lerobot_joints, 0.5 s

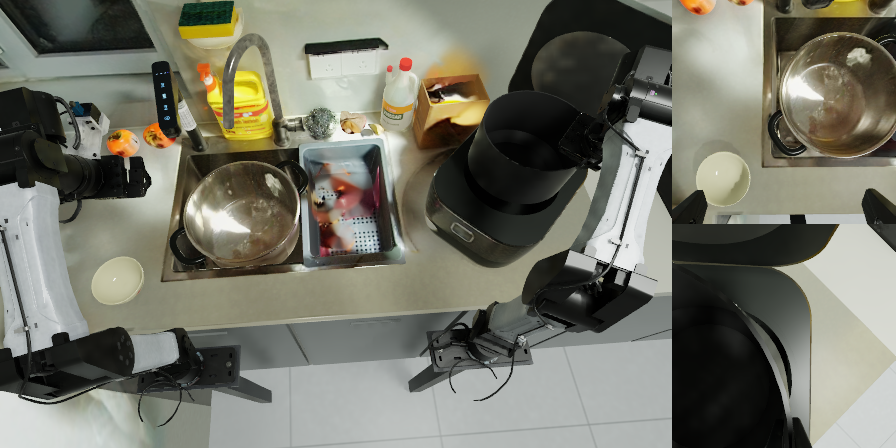R joints -28 85 100 -79 8 14, 274 -483 305, 32 -33 -89, -70 -72 1, 6. L joints 13 77 98 -84 6 11, 274 354 325, 48 0 -88, 0 -100 0, 95. Camera -133 -12 893, 46 -1 -89, -7 -100 -2
{"right_j1.pos": -28.4, "right_j2.pos": 84.9, "right_j3.pos": 100.3, "right_j4.pos": -79.1, "right_j5.pos": 7.8, "right_j6.pos": 13.7, "right_grip.pos": 6, "left_j1.pos": 13.0, "left_j2.pos": 76.7, "left_j3.pos": 98.4, "left_j4.pos": -84.0, "left_j5.pos": 6.2, "left_j6.pos": 11.3, "left_grip.pos": 100}

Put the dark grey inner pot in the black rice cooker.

{"right_j1.pos": -28.7, "right_j2.pos": 81.8, "right_j3.pos": 88.8, "right_j4.pos": -70.6, "right_j5.pos": 7.8, "right_j6.pos": 13.3, "right_grip.pos": 0, "left_j1.pos": 13.0, "left_j2.pos": 76.7, "left_j3.pos": 98.4, "left_j4.pos": -84.0, "left_j5.pos": 6.2, "left_j6.pos": 11.3, "left_grip.pos": 100}
